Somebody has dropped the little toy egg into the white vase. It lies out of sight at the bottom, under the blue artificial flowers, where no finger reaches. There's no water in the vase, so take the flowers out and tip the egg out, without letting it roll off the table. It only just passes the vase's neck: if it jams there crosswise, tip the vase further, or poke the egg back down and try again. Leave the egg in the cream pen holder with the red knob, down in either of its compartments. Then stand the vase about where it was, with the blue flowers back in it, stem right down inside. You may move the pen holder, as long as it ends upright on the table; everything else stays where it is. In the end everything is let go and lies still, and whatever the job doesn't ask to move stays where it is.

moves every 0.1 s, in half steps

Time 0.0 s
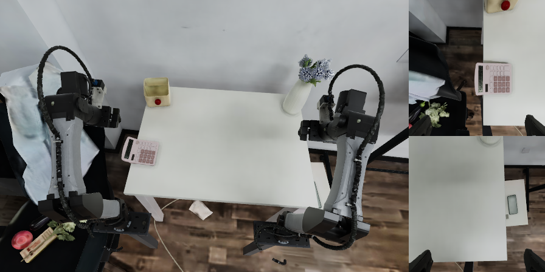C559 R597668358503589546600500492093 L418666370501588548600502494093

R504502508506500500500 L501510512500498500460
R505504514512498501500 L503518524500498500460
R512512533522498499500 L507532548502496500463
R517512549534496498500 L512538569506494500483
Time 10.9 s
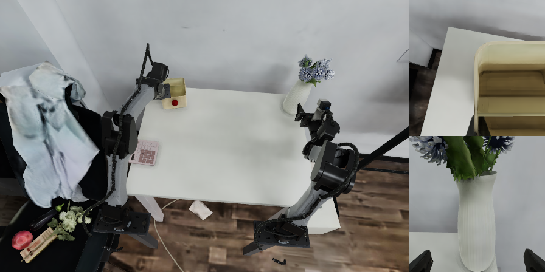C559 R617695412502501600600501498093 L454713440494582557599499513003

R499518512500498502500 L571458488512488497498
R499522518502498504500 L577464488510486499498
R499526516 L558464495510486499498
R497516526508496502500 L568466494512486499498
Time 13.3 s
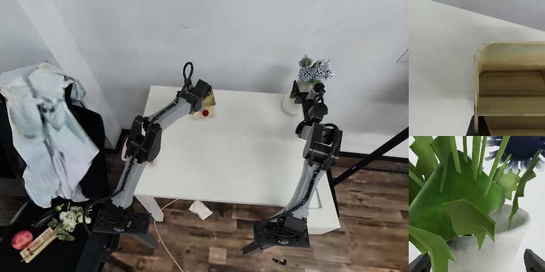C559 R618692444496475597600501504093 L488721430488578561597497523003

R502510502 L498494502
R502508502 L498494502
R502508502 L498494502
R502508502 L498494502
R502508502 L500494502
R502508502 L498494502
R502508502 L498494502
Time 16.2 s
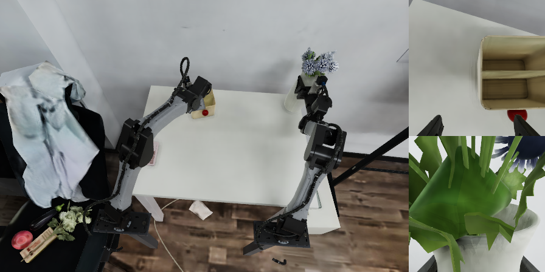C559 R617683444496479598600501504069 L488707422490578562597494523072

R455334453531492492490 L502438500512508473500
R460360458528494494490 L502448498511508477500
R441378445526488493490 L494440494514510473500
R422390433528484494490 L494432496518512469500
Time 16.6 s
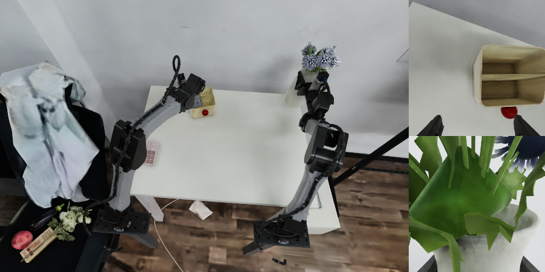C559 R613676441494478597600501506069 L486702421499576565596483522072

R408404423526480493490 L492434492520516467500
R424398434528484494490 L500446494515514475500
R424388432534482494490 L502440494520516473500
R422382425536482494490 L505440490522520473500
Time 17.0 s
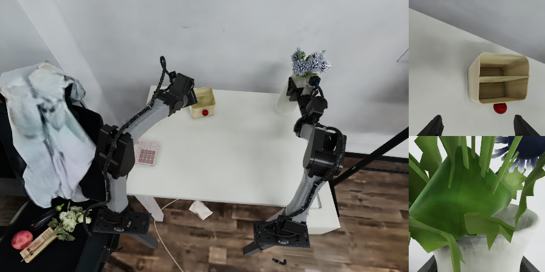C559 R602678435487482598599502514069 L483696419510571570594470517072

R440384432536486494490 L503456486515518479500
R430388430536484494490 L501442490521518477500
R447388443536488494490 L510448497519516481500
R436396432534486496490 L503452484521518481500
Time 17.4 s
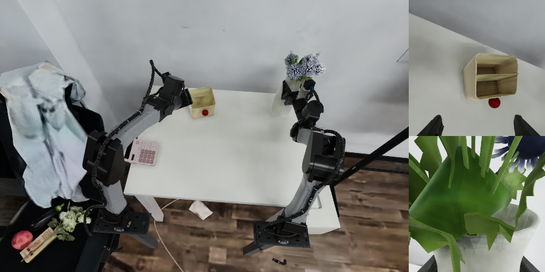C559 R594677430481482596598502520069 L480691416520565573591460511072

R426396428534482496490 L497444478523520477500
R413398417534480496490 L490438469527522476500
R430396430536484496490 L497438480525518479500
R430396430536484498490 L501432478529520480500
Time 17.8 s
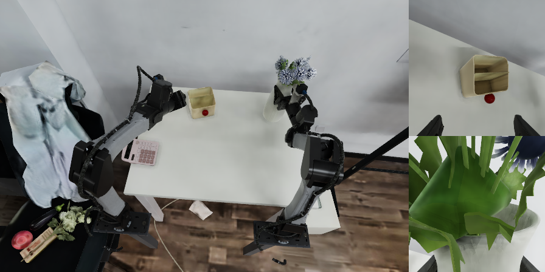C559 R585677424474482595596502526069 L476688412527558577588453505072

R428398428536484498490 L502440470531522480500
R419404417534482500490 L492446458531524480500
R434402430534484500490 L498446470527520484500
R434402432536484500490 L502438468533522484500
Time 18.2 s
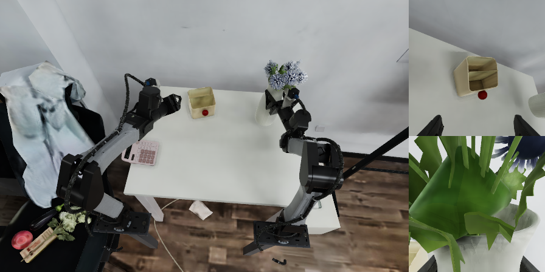C559 R574677418467482593594502534069 L473683406536548580584445495072

R434406432536484502490 L502442460535524484500
R422412423532482502490 L493452446535526484500
R436412436532486502490 L500452462531520488500
R435408438534486504490 L502446460535522488500
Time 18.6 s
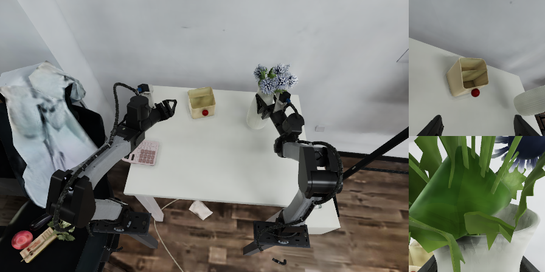C559 R563676412459481589591501542069 L469680399544536582579441484072

R437410438534486504490 L505450450537524490500
R426418432532486506490 L494460434539526490500
R443418441530488506490 L501456452533522492500
R443414445532490506490 L502452456538520494500
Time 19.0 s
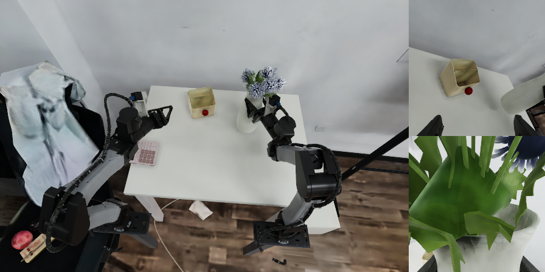C559 R550676407451480585586501550069 L467676391551521583574439470072

R443414447532490506490 L503456454540520496500
R431418442532488508490 L493470442542520496500
R447420447532490508490 L497464456536518498500
R445420453532490508490 L506460468530516498500
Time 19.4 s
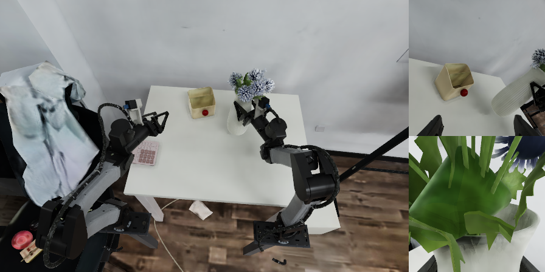C559 R539676403444480581582502557069 L464675385555509583571442459072

R446420457530492508490 L513464477524516499500
R432422458529490510490 L511476477520514501500
R446422463529490510490 L509482480516512503500
R446424471529490510490 L509484486512510503500
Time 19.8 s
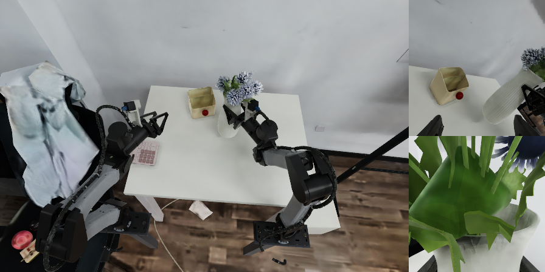C559 R528676399438480576578501563069 L464673383558504581569444454072

R443426479527490512490 L510486493510508503500
R429428482527490512490 L510490497506506502500
R443428481527490512490 L510490497506506502500
R441432483525490511490 L510490497506506502500
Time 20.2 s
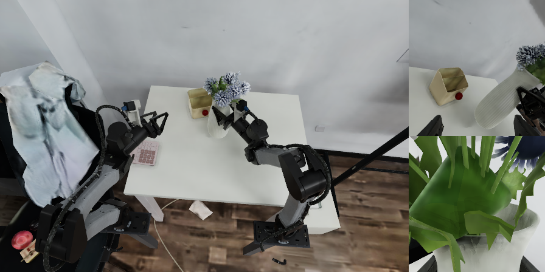C559 R517675398434479572573501568069 L464673382558504581569444453072

R443432487523490513490 L510490497506506502500
R428434490523488513490 L510490497506506502500
R443436487523490513490 L510490497506506502500
R439440485521490513490 L510490497506506500500
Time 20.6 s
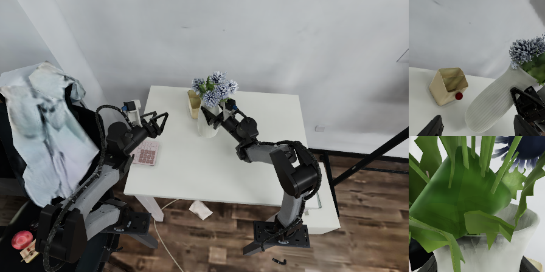C559 R505676397429478566568500573069 L464673382559504581569445453072

R439440486519490513490 L508490496506506500500
R426436490521488513490 L506492498504504500500
R445436487521490513490 L506494498
R445448485519490513490 L506496500
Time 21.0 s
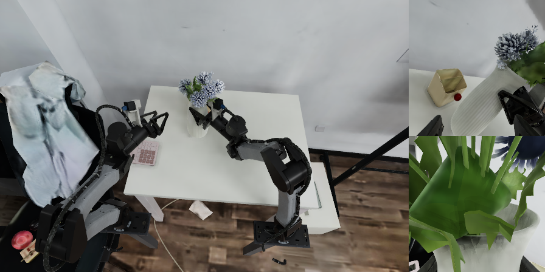C559 R494676397424477561563500578069 L465672382559503580568446451072

R445462487519490515490 L504496500
R447462489519490515490 L504496500
R463484484519492515490 L504496500
R487494481521496517490 L504496500
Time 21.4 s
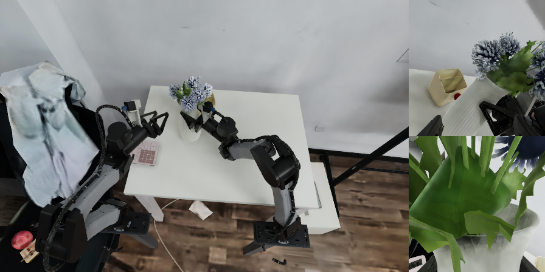C559 R485684397421481558559501581069 L465672382559503580568446451072

R503476486525500519490 L504496500
R509470484525500519490 L504496500
R511462483525500519490 L504496500
R513452481527500522490 L504496500
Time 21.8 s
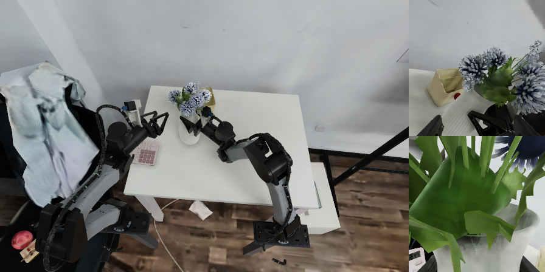C559 R484692398421480558559501581069 L465673382560503580568446451072

R513456481525500519490 L504494500
R511466485519500515490 L502494500
R509474488511500511490 L502494500
R507482490508500506490 L502494500
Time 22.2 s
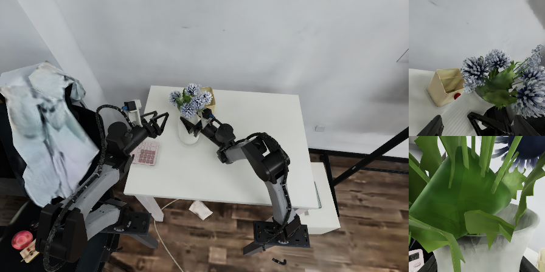C559 R484692397421477557559500581069 L465673382560503580568446451072

R507482490508500506490 L502494500
R504488492506500504490 L502494500
R504494494504500504490 L502494500
R502500494502500502490 L504494500
R502504496500500502490 L502494500
R502500496 L502494500
R504496496 L502494500
R504496496 L504494500
R504496496 L504494500
R502496496 L502494500
R502496496 L502494500
R504496496 L502494500
R504496496 L502494500
R504496496 L502494500
R502496496 L502494500
R502496496 L502494500
R504496496 L502496500
R504496496 L502496500
R504496496 L500496500
R502496496
R502496496
R504496496 L505492510
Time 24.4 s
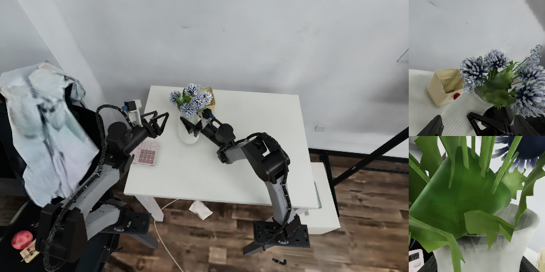C559 R484692397421477557559500581069 L465672382560503580568446451072

R504496496 L513488523504498498500
R502498496 L525486546
R502496496 L537488562
R504496496 L538488568504494498500
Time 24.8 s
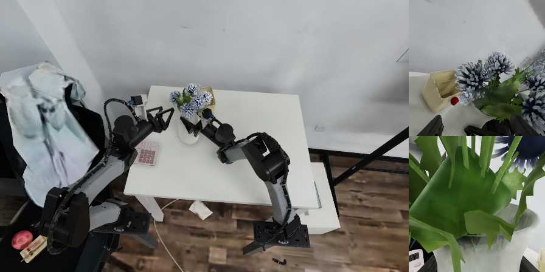C559 R484692397421477557559500581069 L471673389562503579567446450072

R504496496 L533486562504494498500
R502496496 L523484549506492498500
R502498496 L518484541506492498500
R504498496 L514488535504494498500
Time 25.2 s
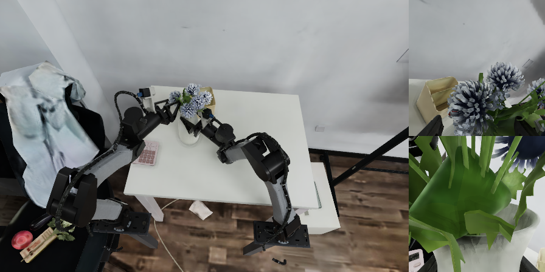C559 R484692397421477557559500581069 L476672397561502579567446449072

R504496496 L512494531
R504498496 L511496527
R502496496 L509496521
R502496496 L509498519
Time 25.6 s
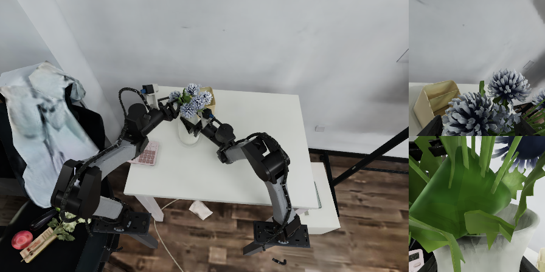C559 R484692397421477557559500581069 L478672400561502579567446449072

R502496496 L507496518
R502498496 L505498516
R504498496 L502502508
R504496496 L496504502498496500500
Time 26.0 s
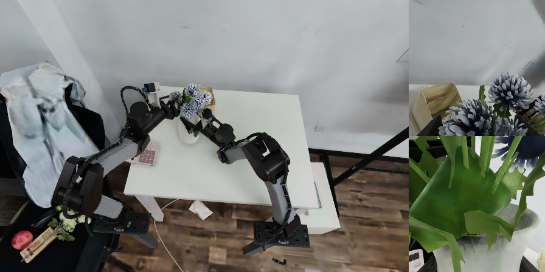C559 R484692397421477557559500581069 L479671402561501579567447449072

R502496496 L496504500
R502496498 L496506500
R502496498 L496506500
R502496496 L496506502
R502496498 L496504500
R502496498 L496504500
R502496498 L496506500
R502496496 L496506500
R502496498 L496504500
R502496498 L496506500
R502496498 L496506500
R502496498 L496506500
R502498498 L496504500
R502496498 L496506500498496500460
R502498498 L496506500498498500460
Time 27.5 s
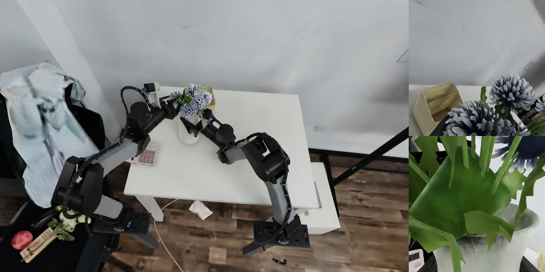C559 R485692397421477557559500581069 L479671402560501580568447450045

L496506500498498500460
L496506500498498500465
L496506500498498500467
L496504500498498500467
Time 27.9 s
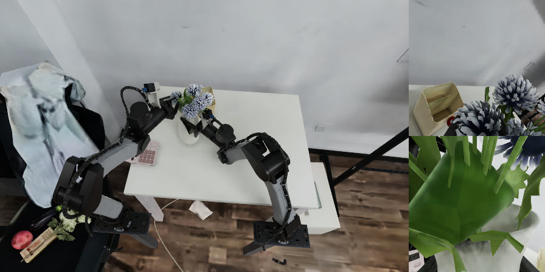C559 R485692397421477557559500581069 L479671402560502580568447450034

L496504500498498500467
L496486498
L494468498
L494432496
L494400494
L492368492
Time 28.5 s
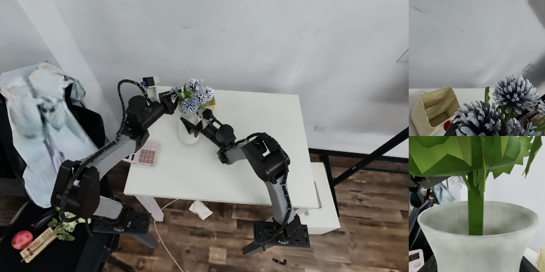C559 R485692397421477557559500581069 L479662403560501580568447449034

L493360490
L494378498494498502490
L498400504486498505490
L498410506482498507490
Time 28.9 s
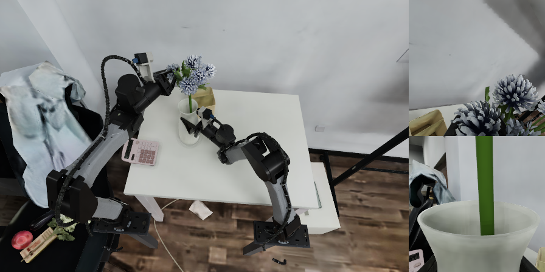C559 R485692397422477557559500581069 L479635402560495580567448447034

L500412508482498507490
L499416510480498507490
L500418508480498507490
L472428498480490507490
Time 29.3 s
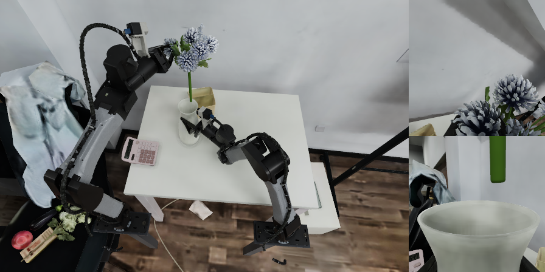C559 R485692397422477557559500581069 L479614403560495580567448446034

L447438489480484507490
L425476476480480507490
L411504473482478505490
L410528471480476505490
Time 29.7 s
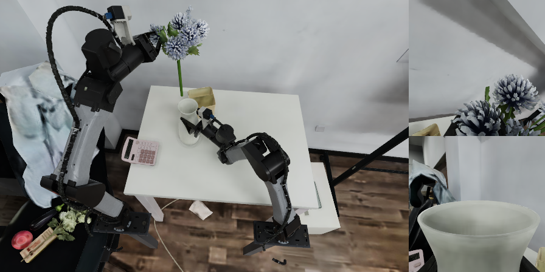C559 R485692397422477557559501581069 L470602399554498584571447453034

L429524472484482503490
L432510462490484501490
L428504458494484502490
L422506456492484502490
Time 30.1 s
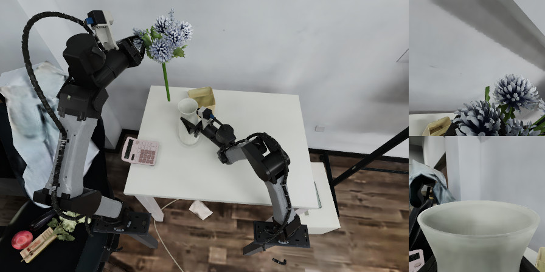C559 R485692397421477557559501581069 L458601394546501589575447461034

L440506463494488500490
L452506467494492500490
L461510474494494500490
L461512482492494500490
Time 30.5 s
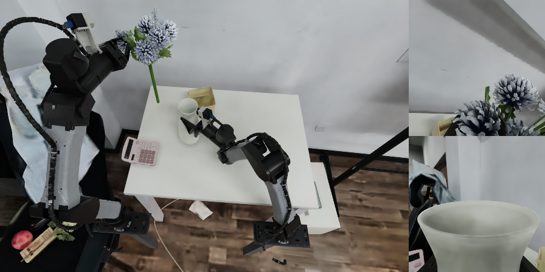C559 R485692397421477557559501581069 L450599389540500591578447466034

L467512482492494500490
L473510482494496500490
L481506481
L483502481498498500490
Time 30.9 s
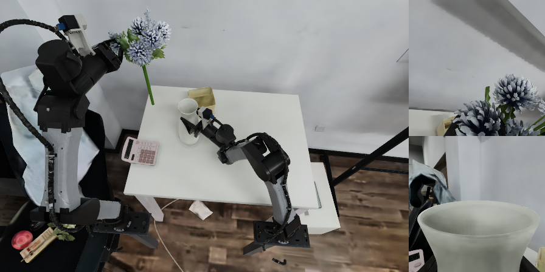C559 R485692397421477557559501581069 L446600388538502593579447469034

L485500481
L483500481498496500490
L485502483
L491500489
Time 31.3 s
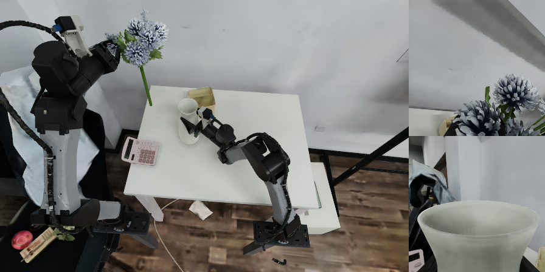C559 R485692397421477557559501581069 L444600387537502593579447470034

L492498496
L494500498
L494500498
L494500498
L494502498
L494502498
L494502498
L494502498
L494502498
L494502498
L494502498
L494502498
L494502498
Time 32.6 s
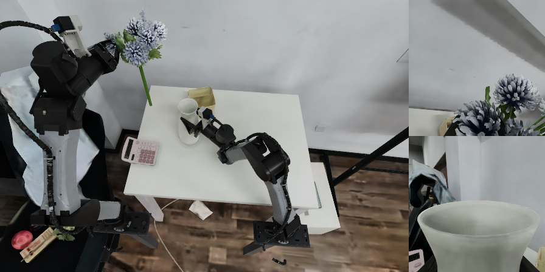C559 R485692397421477557559501581069 L444600387536502593579447471034

hold
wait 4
R504456494512500507490 L500498498
R509412486519500513490
R509378488517502515490
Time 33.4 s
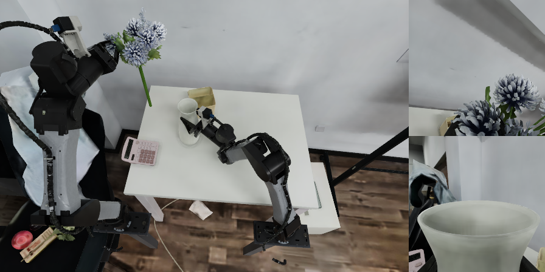C559 R485691397421477557558501581069 L443600387536503593579446471033

R509348488515502515490 L500496498
R506356498501508518490 L500496498
R501380510485512519490
R497430522471518520490
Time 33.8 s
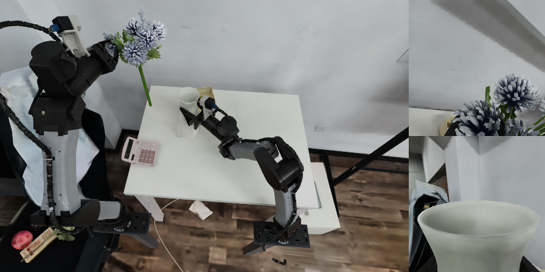C559 R485674396424474559560507580069 L443599386536502593579447471033

R494472528461520518490
R498496532457522518490
R500496534457522520490
R504480534461524524490
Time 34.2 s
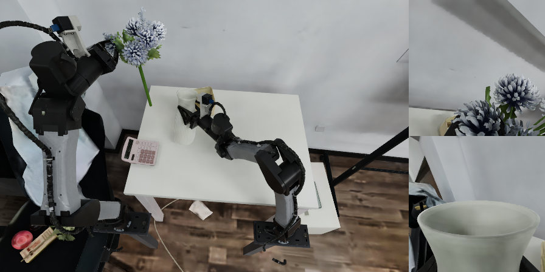C559 R484680399430490570566529570069 L443599386536503593579447471033

R504464532464524526490
R502456528466524528490
R503456526466522528490
R501460526466522528490
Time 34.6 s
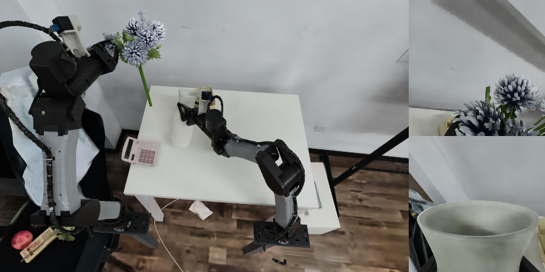C559 R483684403438504578570548553069 L443599386536503593579447471033

R498464528466522528490
R498472528464524526490
R496482528463524524490
R494492528459522524490
